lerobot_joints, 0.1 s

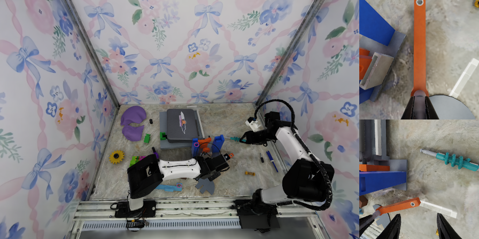R joints -11 85 69 -60 -26 -13, 309 -291 161, 27 40 -87, 13 -92 -38, 49. L joints -71 105 72 -28 -14 -6, 182 -98 89, 38 -36 -85, -85 -51 -16, 13. Camera -116 85 900, 62 -1 -78, -1 -100 0
{"right_j1.pos": -11.3, "right_j2.pos": 85.3, "right_j3.pos": 68.5, "right_j4.pos": -60.4, "right_j5.pos": -26.1, "right_j6.pos": -13.2, "right_grip.pos": 53, "left_j1.pos": -71.4, "left_j2.pos": 105.4, "left_j3.pos": 71.6, "left_j4.pos": -27.5, "left_j5.pos": -14.3, "left_j6.pos": -6.0, "left_grip.pos": 15}

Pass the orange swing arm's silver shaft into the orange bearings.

{"right_j1.pos": -10.2, "right_j2.pos": 82.4, "right_j3.pos": 65.2, "right_j4.pos": -65.7, "right_j5.pos": -36.6, "right_j6.pos": 11.8, "right_grip.pos": 54, "left_j1.pos": -68.4, "left_j2.pos": 87.1, "left_j3.pos": 54.3, "left_j4.pos": -14.1, "left_j5.pos": -14.9, "left_j6.pos": 13.6, "left_grip.pos": 0}
